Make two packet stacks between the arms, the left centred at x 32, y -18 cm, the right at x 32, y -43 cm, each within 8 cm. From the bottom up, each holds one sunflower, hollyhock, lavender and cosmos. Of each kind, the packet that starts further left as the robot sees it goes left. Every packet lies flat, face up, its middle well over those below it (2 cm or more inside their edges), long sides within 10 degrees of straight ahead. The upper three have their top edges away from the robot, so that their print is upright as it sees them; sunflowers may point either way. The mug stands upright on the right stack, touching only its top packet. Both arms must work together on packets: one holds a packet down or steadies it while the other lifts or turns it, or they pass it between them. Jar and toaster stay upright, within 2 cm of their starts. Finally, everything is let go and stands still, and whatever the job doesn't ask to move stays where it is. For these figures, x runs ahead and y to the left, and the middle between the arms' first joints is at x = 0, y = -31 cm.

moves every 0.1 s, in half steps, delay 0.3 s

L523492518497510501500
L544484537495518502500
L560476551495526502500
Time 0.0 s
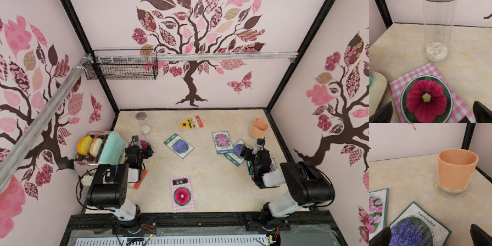C549 R588699378515530594599502483094 L425700379487539591599499514094

L570478558492530503500
L572494553487532505500
L571506547484530506500
L572510548484532506495
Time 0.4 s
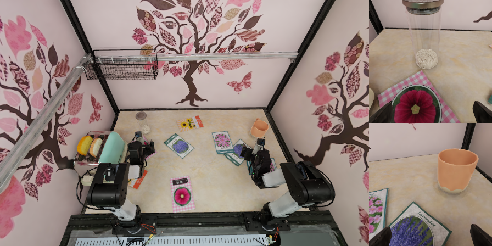C549 R588699378515530594599502483094 L431696385494538592600499507094

L574510549485532504495
L572508548487532505500
L574508549487532505500
L576510550487534505500
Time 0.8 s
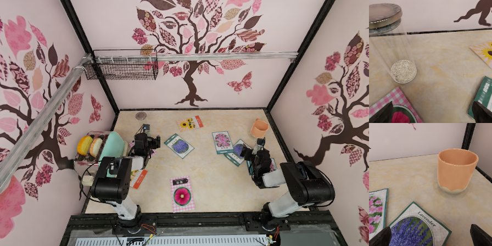C549 R588699378515530594599502483094 L442695394507543590600500492091

L574512549487534505500
L575514547487534505500
L576516545487534505500
L575518543487534505500
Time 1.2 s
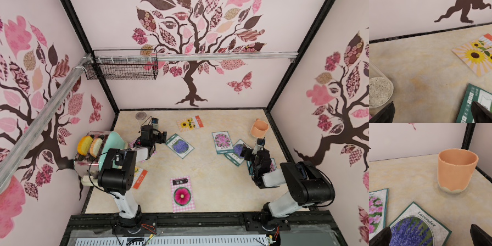C549 R588699378515530594599502483094 L453695404520547586597501477090

L577520544487534505495
L577522544487534505495
L573524542488534503500
L574528540487534505500
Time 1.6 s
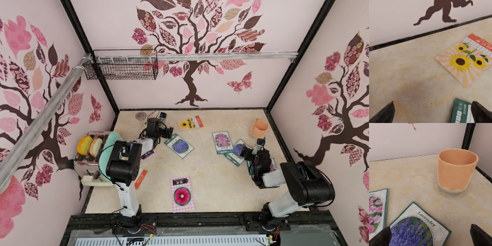C549 R588699378515530594599502483094 L464696413532550580593501463089

L575532538487536505500
L573532537487534505500
L571536532487534505500
L563540526487532505500
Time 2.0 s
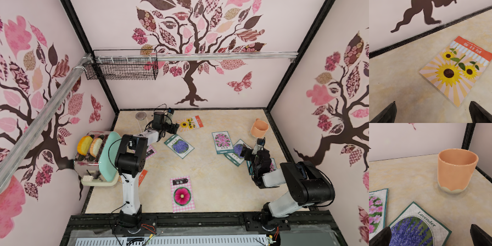C549 R588699378515530594599502483094 L475698422543554573586500449085

L557540521487530505500
L547538514488526503500
L536530504488520501500
L522532495490514502500
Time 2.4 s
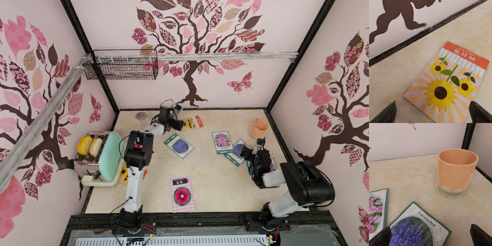C549 R588699378515530594599502483094 L485702430552557564578500437085

L515532492493510501500
L511532492496508500500
L510530494496508500500
L510530494498506499500
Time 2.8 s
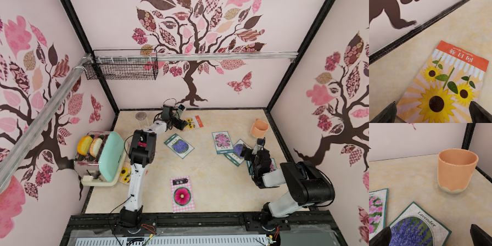C549 R588699378515530594599502483094 L489705432555559558573498432085

L509530495498506499500
L509532495498506499500
L509532495498506499500
L510528494498506499500
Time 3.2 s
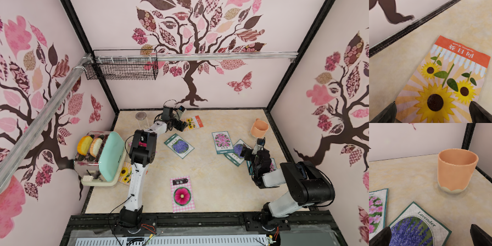C549 R588699378515530594599502483094 L489708432556560557573498431085

L508524493
L508520493
L508518493
L508518493
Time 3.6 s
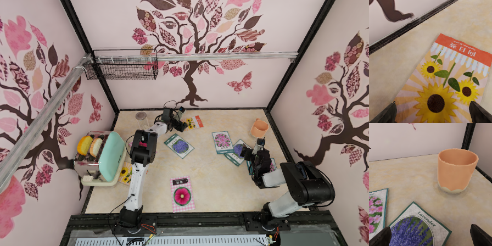C549 R588699378515530594599502483094 L489710432556560557573498431085

L508518493497506501500
L508518493497506501500
L508518493
L508518493
L508518493
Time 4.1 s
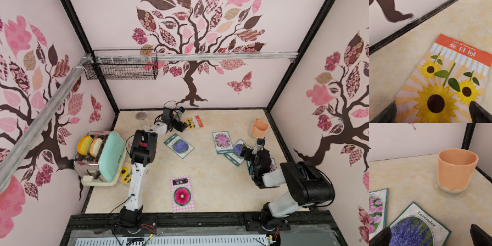C549 R588699378515530594599502483094 L489710432556560557572498431085

L507518495
L504512495
L504504497
hold
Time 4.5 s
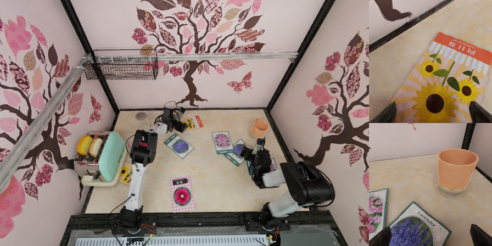C549 R588699378515530594599502483094 L490711432557560556572498430085

L501496498
L500496500
hold
hold
L500496500
L500496500
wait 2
L503506499
L504514500500498500500
L504530500
L504544500
L506540492498488499500
L509530482498478499500
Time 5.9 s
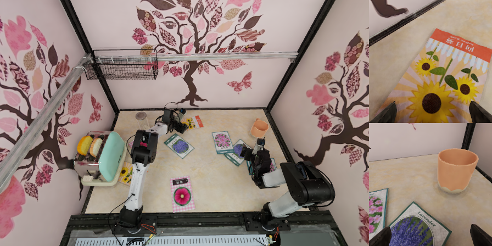C549 R588699378515530594599502483094 L491713431557561555571497429085

L517528464496464500500
L522526449491452500500
L527524440487444500500
L524524441487440500500
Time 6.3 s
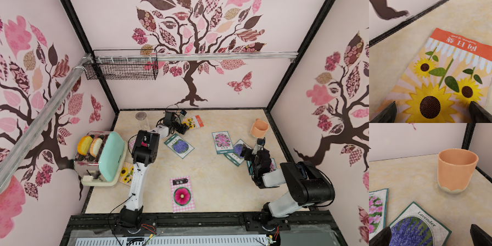C549 R588699378515530594599502483094 L492715432556557560573501431085

L513526444485436499500
L504526446487434500500
L501526447487432500500
L499526446487432500500
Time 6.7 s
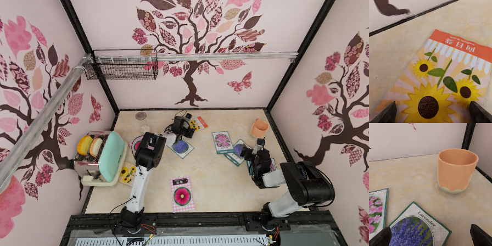C549 R588699378515530594599502483094 L500715424543556571585501447085

L498526444487432500500
L497526441487432500500
L498524444487432500500
L499526446488432503500
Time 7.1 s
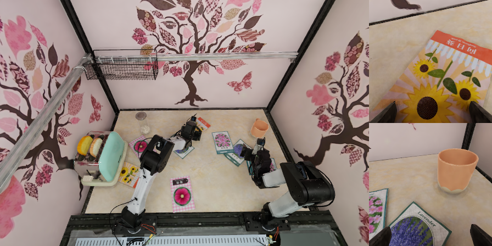C549 R588699378515530594599502483094 L507715418524555580596500471085

L492528456489436504500
L484530464493442505500
L466518473492456507500
L461506479494468508500
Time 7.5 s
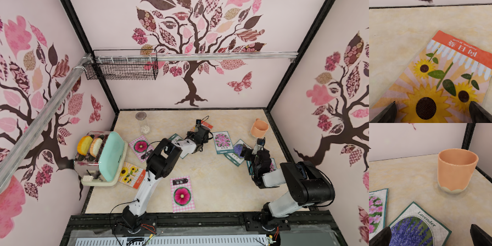C549 R588699378515530594599502483094 L514714411505558581600497496085

L460488485494478508500
L468468489496484509500
L472446493498488508500
L476422495502490505500
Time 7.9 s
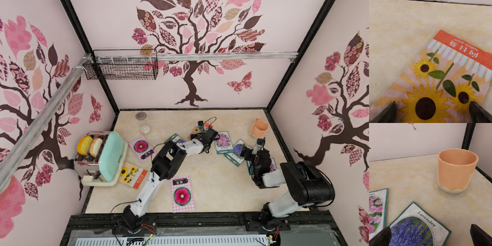C549 R588699378515530594599502483094 L515714407493560580599496512085

L480424499505490503500
L483424503509490500500
L486432506512490499500
L484440506512490499500
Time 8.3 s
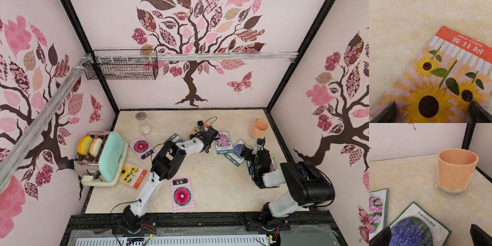C549 R588699378515530594599502483094 L513714406489564576599501514085

L486444506512490499500
L486442506512490499500
L486442506512490497500
L488442507512490497500
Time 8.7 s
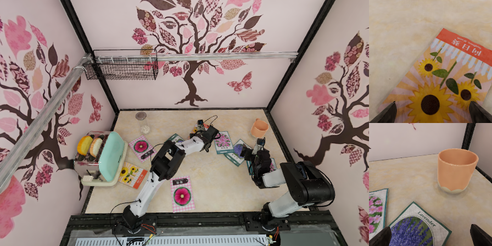C549 R588699378515530594599502483094 L513712405488564576599502514085

L487442509512490497500
L487440509512490497500
L488440507512490497500
L488440507512490497500
L488440507512490497500
L500500500500500500500
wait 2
L495494502
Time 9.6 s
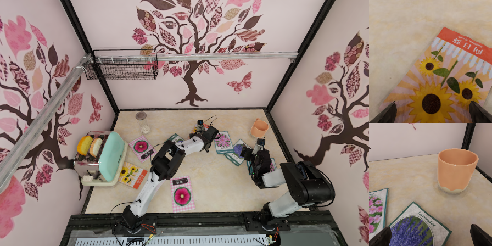C549 R588699378515530594599502483094 L513712405488565575599503514085

L492494503
L494494504
L494478504
L494464504
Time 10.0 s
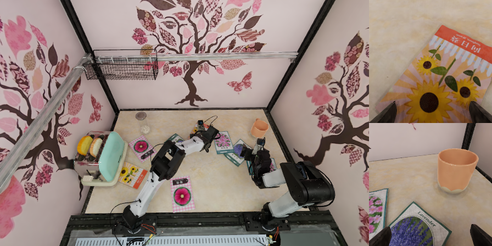C549 R588699378515530594599502483094 L514713405489565575599502513085

L494448504
L495436502
L493444501
L491452500
L491456500504496500500
L492454503507496499500
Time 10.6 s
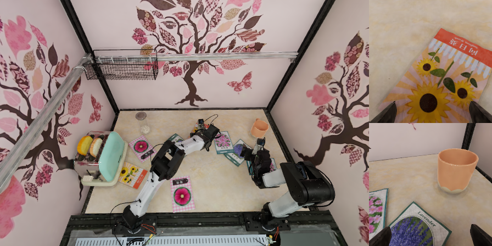C549 R588699378515530594599502483094 L514710405489566574599502513085

L494452504507496499500
L494452504508496497500
L494452504508496497500
L495452506508496497500
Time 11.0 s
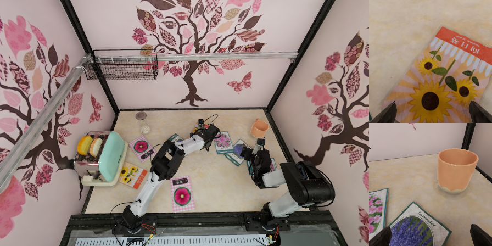C549 R588699378515530594599502483094 L514711405488567573599504513085

L496452505508496497500
L496452505508496497500
L496452505508496497500
L495452506508496497500
L495452506508496497500
L496454505508496497500
L496456505508496497500
L496458505508496497500
L494460504507496499500
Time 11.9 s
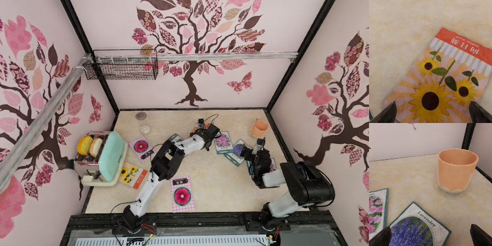C549 R588699378515530594599502483094 L514710405488567573599504513085

L494460504507496499500
L494460504508496497500
L496458505508496497500
L496458505508496497500
L496460505508496497500
L496460505508496497500
L496460505508496497500
L496460505508496497500
L489454499506512501500
L484450492506530505500
L481458484502544510500
L484470488501552512500
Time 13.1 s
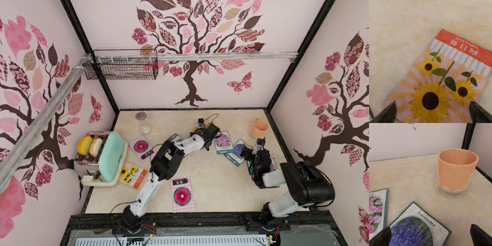C549 R588699378515530594599502483094 L514708405489566574599503512085

L488482492501556512500
L491492487499560511500
L494494484499562511500
L497488483499562511500
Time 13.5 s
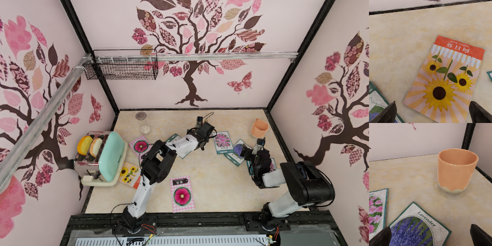C549 R588699378515530594599502483094 L510701401499566575600507494085

R473492514494496499500 L502488483500558509500
R449484527487494500500 L502490483501556507500
R433476537485492499500 L502498483501548507500
R432478540482494500500 L498502481501546507500
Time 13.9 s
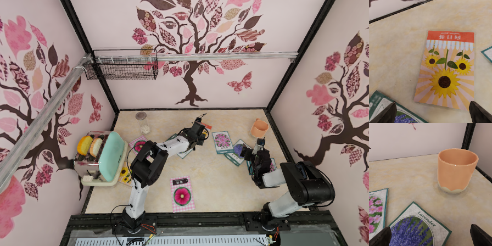C549 R588699378515530594599502484094 L506699398515568572594513468085

R435498533474496499500 L496502480501546507500
R440512527472498498500 L496502480499544506500
R438516528470498497495 L496500480499544506500
R437524530469498496495 L495502478499546506500
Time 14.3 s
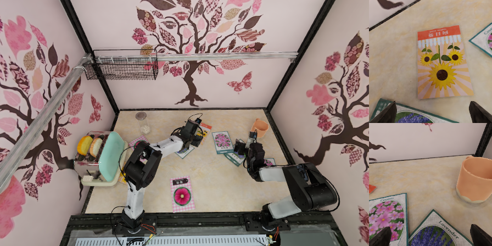C549 R576694385508534594600501491094 L504697396527570567584517449085

R440526529470498497500 L493508472497544507500
R437524530470496497500 L491512469496546509500
R435526529471496495500 L490514466496546509500
R437524530473496496500 L490516466494544508500
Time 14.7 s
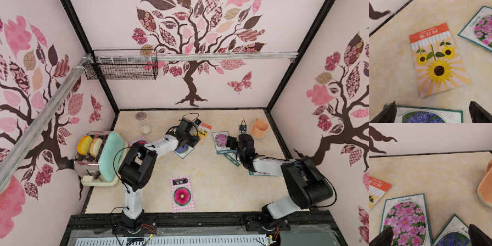C549 R564693391504544590600500496090 L503695394537570561573519434085

R435526529473496496500 L488518465494546508500
R433528528473496496500 L490518464494546508500
R436528527473496496500 L490514464495544506500
R432530527473494496495 L492510465495546506500
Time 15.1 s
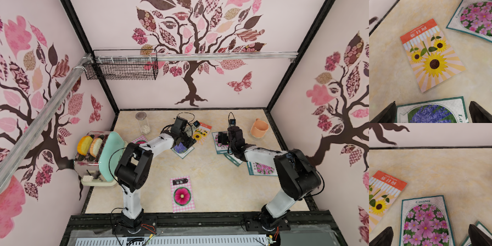C549 R552694397500554584600498502090 L500695392544572553558522422085

R432532527473494496495 L492508465495548506500
R432534525473494496500 L492504470496546505500
R429538523472492498500 L494502471496546505500
R428542521470492497500 L493506468496546505500
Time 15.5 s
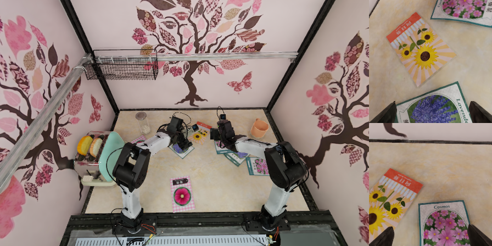C549 R541696404497562579600498505087 L498697388549576542541522412085

R432544521470492497500 L493512468494544504500
R431550518470490497500 L491518467491546505500
R436554514471490495500 L491522467491544505500
R441554512471492495500 L493528468489542504500
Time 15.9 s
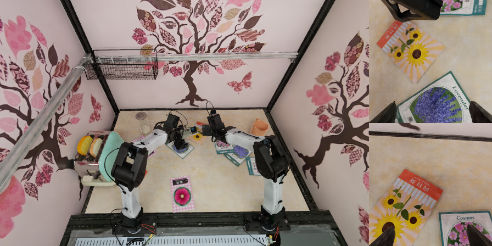C549 R529698410494569572599498510086 L495696385553578533523524406085

R457548502476494495500 L498538468488534503500
R478552491482496496500 L494544466484540506500
R494554484487498496500 L490542464484544506500
R497548488490500497500 L491536469485538504500
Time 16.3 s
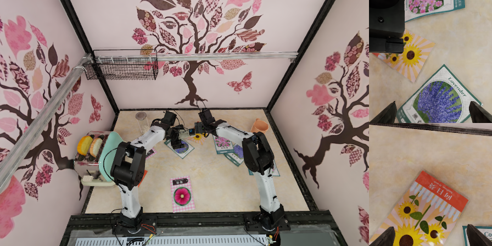C549 R518703416491576565599499515086 L493694383555580525505526404085

R499550488492500498500 L489538464485540504500
R498552490492500498500 L490540460485540504500
R497552492494500499500 L491540463483540503500
R495542496 L493538468484530501500
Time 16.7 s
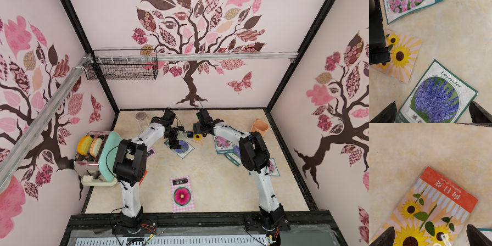C549 R517706415491578561599498517086 L491696381554583515487525404085

R497534496 L493536468482528500500
R497528496 L493536468482528500500
R497526496 L495536469482530500500
R498526495 L493538468482530500500
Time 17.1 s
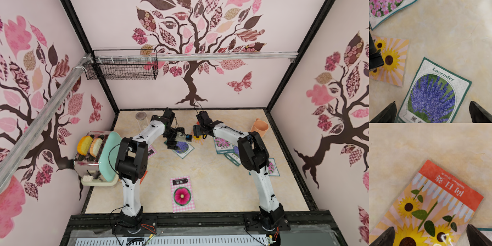C549 R517710414491579560599498517086 L490698379552585506471524407085

R498526495 L495536469483522498500
R498526495 L498532472484514497500
R498526495 L501528476482506496500
R498526495 L501526479482504496500
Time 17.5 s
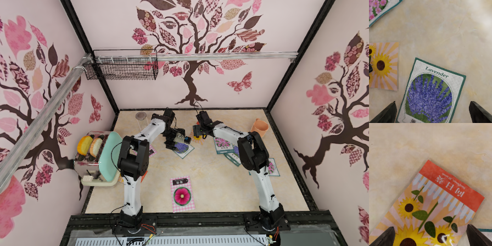C549 R517710415491579560599499517086 L489699377549587499458523412085

R498526495 L501526480482502496500
R498526495 L502526481482502496500
R498524495 L502526481483500494500
R497518496 L503526484483500494500
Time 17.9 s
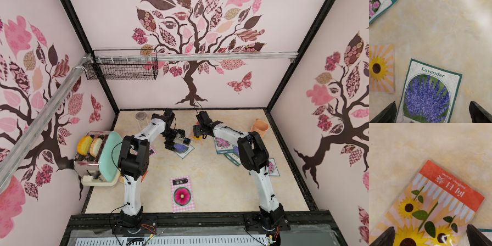C549 R517710415491579560599499517086 L488699376549587497455522413085

R496508498 L503528484483500494500
L503528484483500494500
R496496500 L503528484485500495500
R497494501 L503528484483500494500
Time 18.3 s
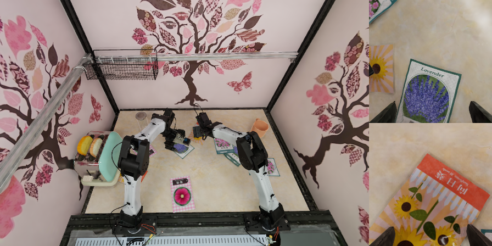C549 R517714414491580559599498517086 L488699376549587497455522414085

R497496501 L503528484483500494500
R497496501 L503528484485500495500
R499496502 L503528484485500495500
R499496502 L503528484483500494500
R499496502 L503528484483500494500
R499496502 L503528484483500494500
R499496502 L503526484485500495500
R491506505504502500500 L503528484483500494500
R481516507509502500500 L502524483485500495500
R484530506507502499500 L502520483487500496500
R493542505 L501518485487500496500
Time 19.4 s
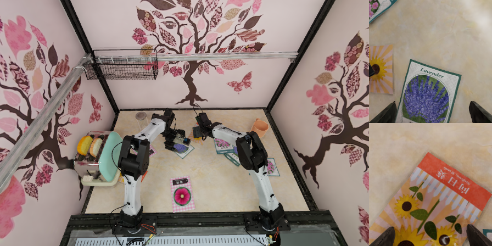C549 R517714414491580559599499517086 L488700376549587496455521413085

R508532502503496499500 L501518485488500497500
R517528497499486497500 L502518483488500497500
R525528485495470496500 L503518484488502497500
R526526473491456496500 L503518484488500497500
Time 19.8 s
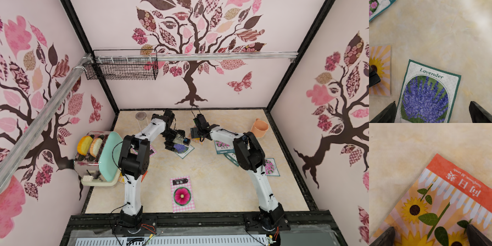C549 R513716415490577562599499517086 L488700376549587495455521413085

R531526464489448495500 L503518484488500497500
R532526457487444494500 L503518484488500497500
R531526450486442491500 L502518483488502497500
R528526442486442489500 L503518484488502497500
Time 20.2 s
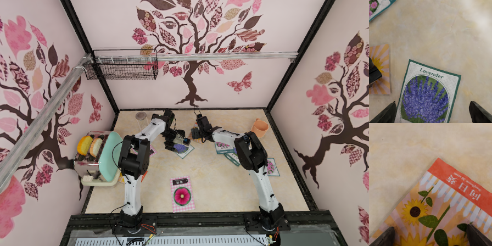C549 R513716415481574565596499529086 L488700376549587495455521413085

R525526430486442489500 L501518485487500498500
R523524420485440490500 L501518485487500498500
R520522399486446491500 L500518487489500499500
R519522383486454493500 L502516487490500497500
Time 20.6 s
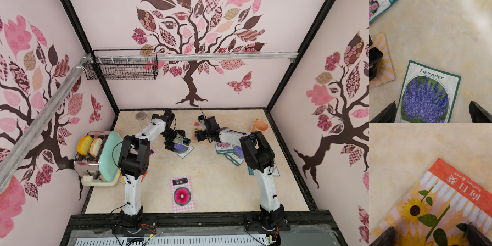C549 R516716412466573559586498552086 L488700376550587495455521413085

R514522392486464493500 L502514487490500497500
R515518394485476495500 L502514487490500497500
R514518393486484493500 L502516487490500497500
R514518392486490493500 L501516489490500497500
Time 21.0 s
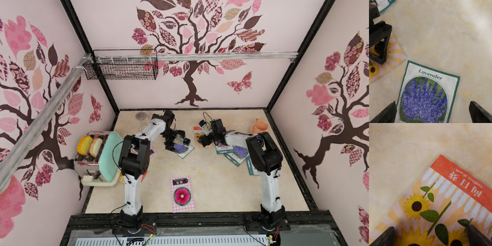C549 R519716402455574550572497569086 L488701376550587494455520413085

R512518388486492493500 L499516488490500497500
R511516390487494494500 L499516488490500497500
R515516400489498495500 L499516488490500497500
R517516400489500495500 L499516488489500499500
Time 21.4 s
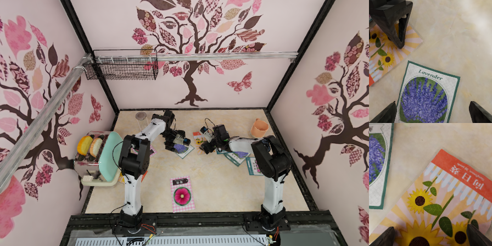C549 R520716389452575546567497574086 L488701376550586494455520413085

R519516400490504493500 L501516489491500500500
R519516405490504493500 L501514489492500498500
R519516409490506493500 L500508491494500499500
R519516418490506493500 L500506491
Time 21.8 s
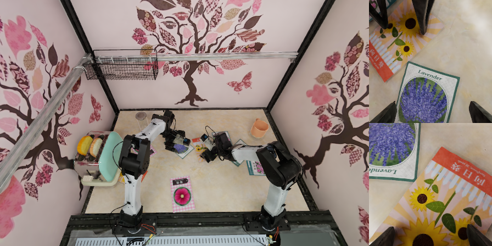C549 R520716375450575544565498576086 L488701375550586493455519413085

R521516424490508493500 L500506491
R521516433490508493500 L500508491
R522514449492506494500 L500508491
R521514457492506494500 L500508491
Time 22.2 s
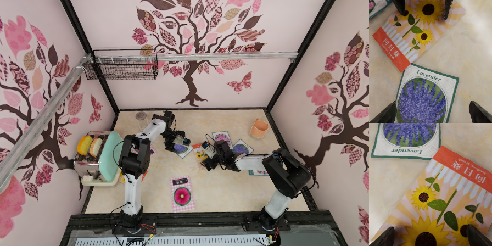C549 R520716363451575544566498576086 L488702375550586493455519413085

R521514461492506494500 L500508491
R519514460493504492500 L500506491
R519514460491504491500 L500506491
R519514460491504491500 L501506494
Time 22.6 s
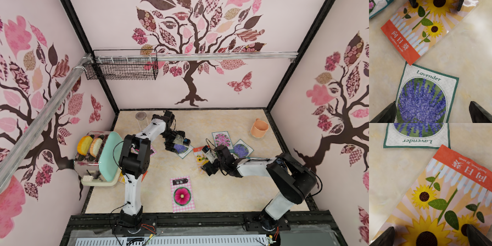C549 R520716357452575545567499574086 L488702375550586493455519413085

R521514461492504494500 L501508494
R521514461492502494500 L500506496
R522514468492502494500 L500506496
R518514476493502492500 L500506496
